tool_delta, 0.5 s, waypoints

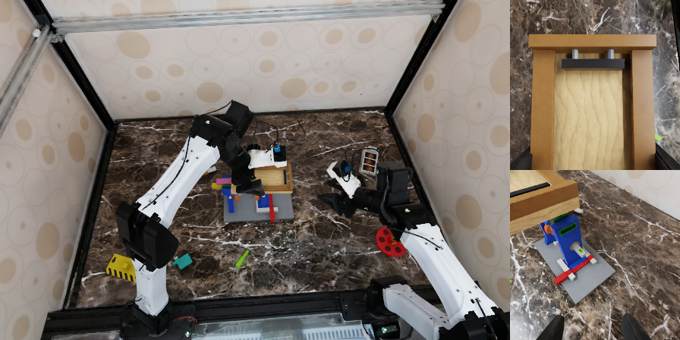R 198 726 401, -68 52 52, 60 0 80, 47. L 13 695 418, 51 86 -2, 1 -2 -100, 80. Camera 927, 0 84 54, 100 0 0

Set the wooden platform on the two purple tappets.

R500500500500500500501 L460460482507497496459
